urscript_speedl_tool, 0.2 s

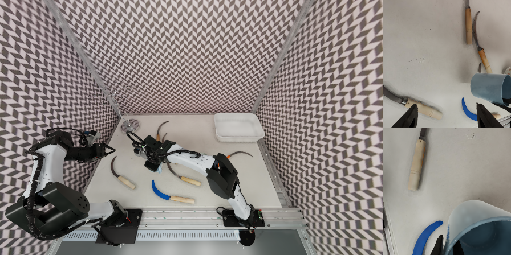R -237 661 271, -56 83 2, 28 17 95, 9. L -442 589 312, 41 80 45, 86 -50 10, 62. Camera 798, -1 78 63, 100 1 0

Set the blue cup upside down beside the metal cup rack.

speedl(in_tool([0.008, 0.041, -0.086, 0.26, 0.50, 0.47]), a=5) # right
rq_move(255) # right
speedl(in_tool([-0.022, 0.051, -0.001, -0.23, 0.06, -0.24]), a=5) # left
rq_move(72) # left
